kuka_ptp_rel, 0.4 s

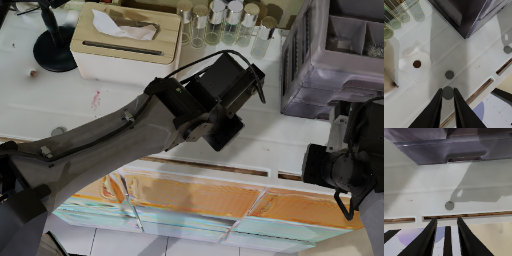R joints -5 64 45 -48 1 0, 249 -238 50, 38 -3 -93, -8 -100 0, 39. L joints -42 93 68 -33 1 -1, 306 -47 65, 38 -34 -86, -66 -75 1, 22. Camera 2 12 706, 40 0 -92, 12 -99 6

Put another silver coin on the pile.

R: PTP_REL {A1 -0.35, A2 1.01, A3 -1.16, A4 2.26, A5 -0.17, A6 -0.39}
R: GRIP(39.8)
L: PTP_REL {A1 -0.28, A2 0.85, A3 -1.22, A4 1.85, A5 -0.17, A6 -0.16}
L: GRIP(15.3)
